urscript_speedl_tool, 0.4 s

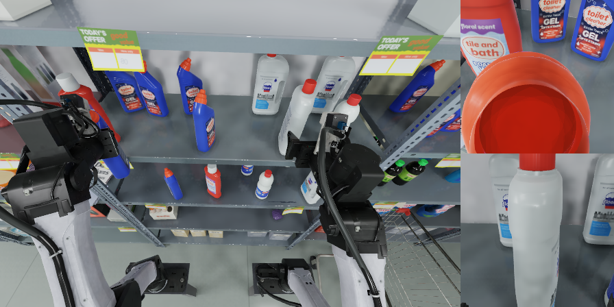R 214 351 351, -2 10 99, 100 0 2, 92. L -331 363 348, -26 43 86, 96 1 28, 40. Camera 898, 2 78 63, 100 -2 0

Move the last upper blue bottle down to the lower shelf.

speedl(in_tool([0.000, 0.000, 0.000, 0.00, 0.00, 0.00]), a=5) # right
rq_move(0) # right
speedl(in_tool([-0.220, -0.063, 0.075, 0.03, 0.07, -0.05]), a=5) # left
rq_move(255) # left
